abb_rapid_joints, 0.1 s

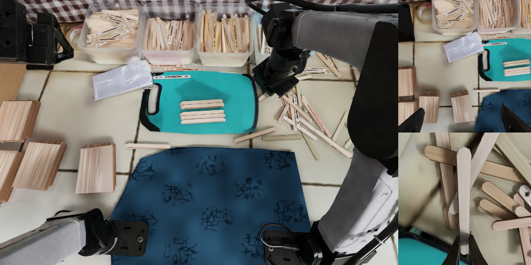R joints 12 121 85 -52 4 59, 395 -159 18, 6 -5 -100, -73 -68 -1, 10. L joints 12 77 94 -82 6 11, 276 271 299, 45 0 -89, -1 -100 0, 92. Camera 53 2 555, 36 4 -93, 6 -100 -2
T_ROB_R: MoveAbsJ [11.7,121.0,84.9,-51.6,3.9,58.9], vmax, fine, tool0;
T_ROB_R: g_MoveTo 9.7;
T_ROB_L: MoveAbsJ [11.6,76.5,94.0,-81.8,5.8,11.2], vmax, fine, tool0;
T_ROB_L: g_MoveTo 91.8;

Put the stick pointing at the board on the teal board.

T_ROB_R: MoveAbsJ [11.8,117.0,84.8,-51.7,4.4,59.0], vmax, fine, tool0;
T_ROB_R: g_MoveTo 3.7;
